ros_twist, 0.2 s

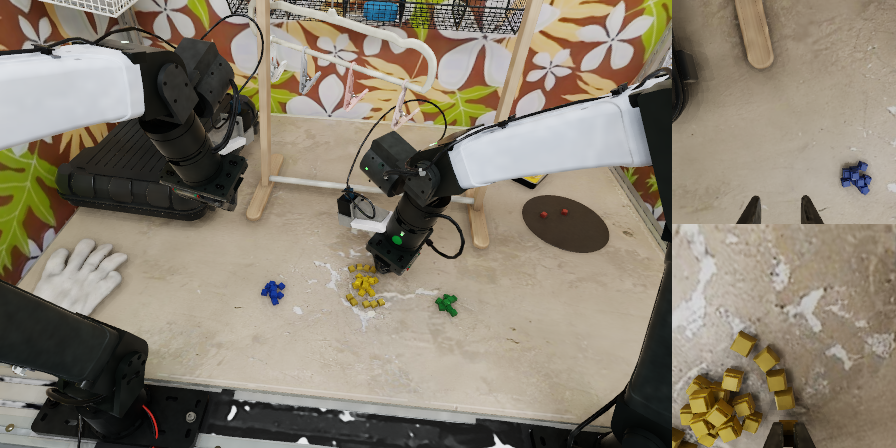R 262 -17 23, 11 21 -97, 86 -50 -1, 7. L 268 234 133, 32 -9 -94, -26 -97 0, 23. Camera -162 38 539, 70 4 -71, 9 -100 3

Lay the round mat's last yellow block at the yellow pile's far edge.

right_twist: {linear: {x: 0.001, y: -0.001, z: -0.009}, angular: {x: 0.01, y: -0.01, z: 0.00}}
right_gripper: {position: 0.002}
left_twist: {linear: {x: 0.000, y: 0.000, z: 0.000}, angular: {x: 0.00, y: 0.00, z: 0.00}}
left_gripper: {position: 0.024}
